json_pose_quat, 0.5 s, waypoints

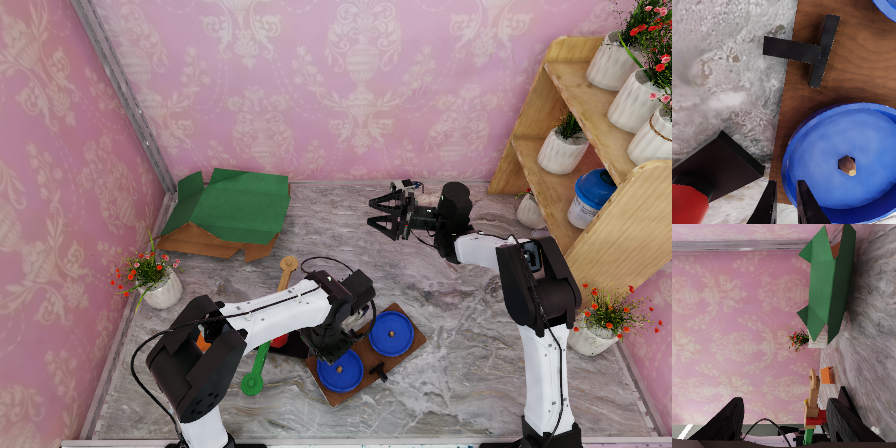R 481 -16 183, 15 99 -1, -2 0 -100, 61. L 205 98 50, 0 7 -100, -73 -68 -5, 16. Camera -117 69 891, 62 0 -78, 0 -100 0
{"right": {"position": [0.481, -0.016, 0.183], "rotation": [0.704, -0.707, 0.058, -0.046], "gripper": 0.061}, "left": {"position": [0.205, 0.098, 0.050], "rotation": [0.032, -0.916, 0.400, 0.012], "gripper": 0.016}}

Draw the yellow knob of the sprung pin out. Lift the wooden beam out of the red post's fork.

{"right": {"position": [0.481, -0.017, 0.184], "rotation": [0.705, -0.705, 0.059, -0.047]}, "left": {"position": [0.210, 0.091, 0.064], "rotation": [0.023, -0.917, 0.398, -0.001], "gripper": 0.021}}
